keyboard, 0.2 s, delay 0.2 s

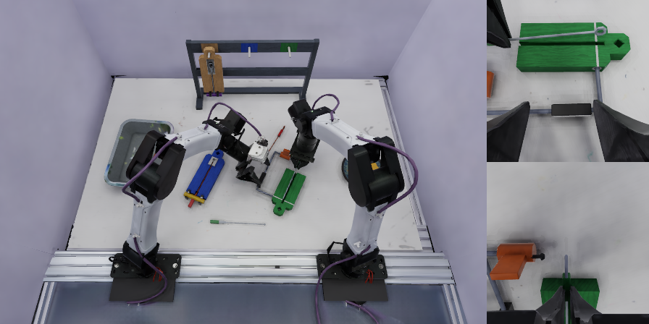R 176 923 469, 5 99 12, 91 0 -42, 7. L 58 911 434, 82 44 -36, -41 2 -91, 71. Camera 966, -1 89 46, 100 1 0

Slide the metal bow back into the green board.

R> x7
